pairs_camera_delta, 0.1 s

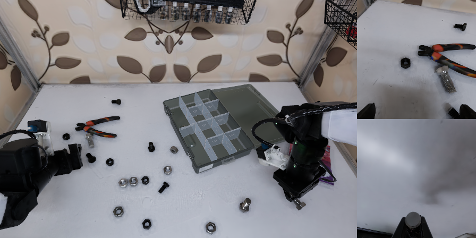R 287 191 531, 12 80 59, 85 -38 35, 15. L -339 91 606, -13 -27 95, 98 -16 9, 94. Camera 571, 0 -68 -74

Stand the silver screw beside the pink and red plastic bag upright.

R: position x=+2 y=-7 z=-3 rotation rx=+10.3 ry=-6.8 rz=+2.9 grip=-15 | L: position x=+0 y=+0 z=+0 rotation rx=+0.1 ry=+0.0 rz=+0.0
